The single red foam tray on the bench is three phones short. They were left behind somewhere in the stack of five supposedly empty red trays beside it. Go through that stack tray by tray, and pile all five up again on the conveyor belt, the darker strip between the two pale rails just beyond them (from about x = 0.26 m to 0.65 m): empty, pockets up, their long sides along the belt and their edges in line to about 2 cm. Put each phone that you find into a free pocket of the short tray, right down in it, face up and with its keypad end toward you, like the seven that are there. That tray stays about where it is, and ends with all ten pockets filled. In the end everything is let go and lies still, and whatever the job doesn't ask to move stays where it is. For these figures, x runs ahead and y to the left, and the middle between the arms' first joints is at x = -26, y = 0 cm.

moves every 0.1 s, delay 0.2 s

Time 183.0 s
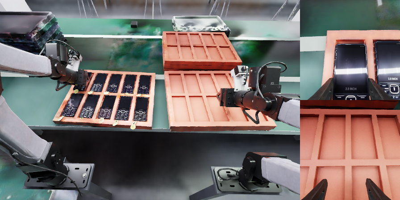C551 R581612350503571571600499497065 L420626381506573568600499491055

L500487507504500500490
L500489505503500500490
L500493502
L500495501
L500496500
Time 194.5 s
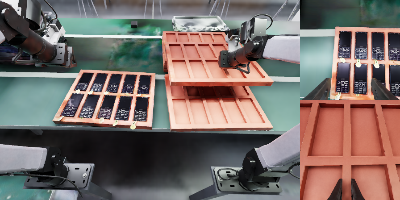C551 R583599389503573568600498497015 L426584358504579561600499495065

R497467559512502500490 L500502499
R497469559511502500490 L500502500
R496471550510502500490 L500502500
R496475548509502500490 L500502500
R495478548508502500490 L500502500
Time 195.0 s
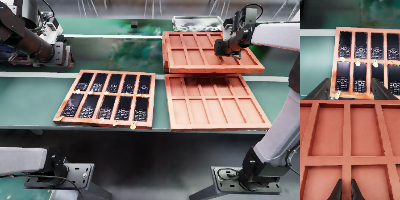C551 R583597409504570571600498496015 L426583357504579562600498496065

R495478542508502501490
R495481543507502501490
R495484542506502501490
R495481539507502500490
R495485535507502500490
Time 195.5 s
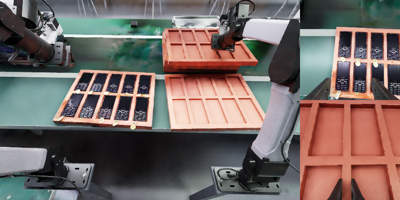C551 R584599422504570571600498496015 L426583357504579562600498496065

R494486530506502500490
R494485532507501501490
R494484528507501501490
R494483524507501501490
R494482521507501501490
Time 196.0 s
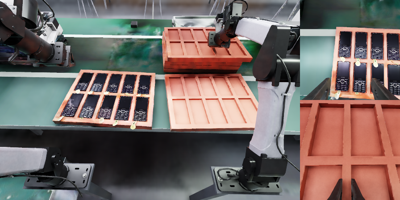C551 R584602432505571570600497496015 L426583357504579562600498496065

R494481521507501501490
R494481520507501501490
R494481520507501501490
R494482520507501501490
R494482520507501501490
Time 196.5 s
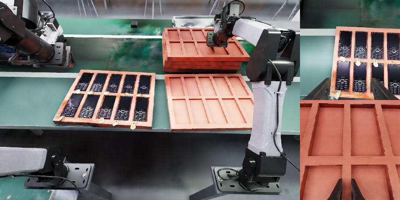C551 R584604437505572570600497496015 L426583357504579561600498496065

R494481517508501501490
R494479513508501501490
R494478512508501501490
R494478512508501501490
R494478512508501501490
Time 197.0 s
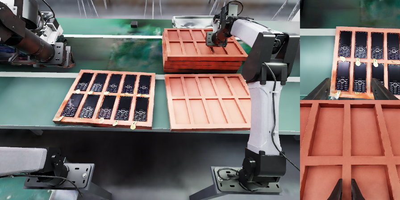C551 R584605439505572569600497495015 L426583357504579561600498496065

R494478512508501501490
R494479511508501501490
R495482510507501500490
R497488507505501500490
R500491505503501499490
R503494504
R504498502
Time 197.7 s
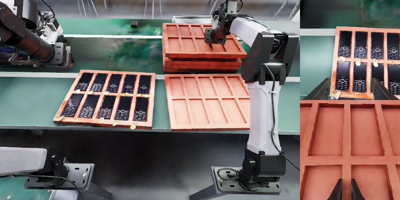C551 R582601441504568573600499495015 L426583357504579561600498496065

R502503500
R502506499
R501506499
R501505499
R501503499
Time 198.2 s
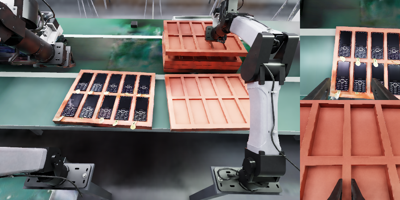C551 R582599442506567574600498494015 L426583357504579561600498496065

R501501499
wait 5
R500507499
R500512498498500500490
R500516498
R500519498497500500490
R500521498497500500490
R499521498497500500490
R499520498497500500490
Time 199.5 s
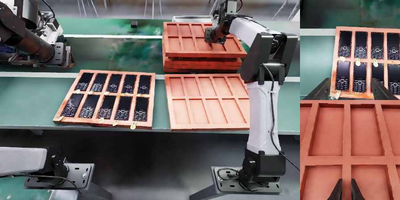C551 R582601442506568573600498494015 L426583357504579561600498496065

R500520499
R501518499
R500515499
R500513498
R500511499
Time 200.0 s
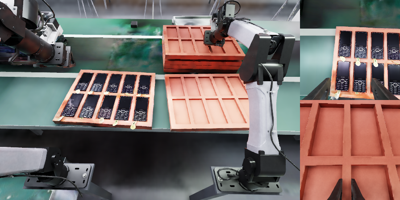C551 R582605442506569572600498494015 L426583357504579561600498496065

R500511498
R500509499
R500509498
R500507498
R500505499
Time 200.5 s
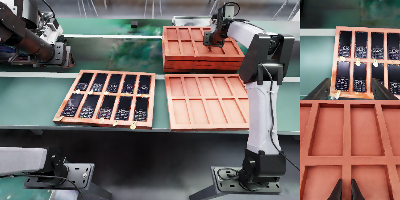C551 R582606442506569572600498494015 L426583357504579561600498496065

hold
hold
R500501500499500500530
R500500500499500500530
R500501499499500500524
R500502498
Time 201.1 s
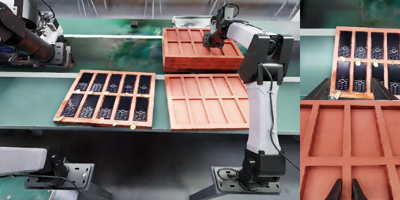C551 R582607442506569572600498494032 L426583357504579561600498496065

R500503498
R500503497
R500480492500500500500
R500457486503500500500
R500445473504500500500
R500432461505499500500
R500438467506499500500
R500451466505499500500
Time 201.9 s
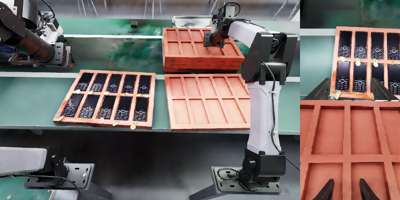C551 R582604438505570571600498494044 L426583357504579561600498496065

R499472461
R499490451498499500500
R499487451
R499477464504499500500
R500473465506499500500
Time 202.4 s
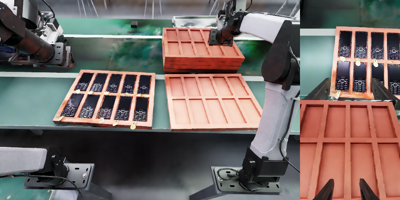C551 R582596423505571570600498495044 L426583357504579561600498496065

R501475463505498500500
R501482460503498500500
R501486458503498500500
R502490457504498500500
R502492459504498500500
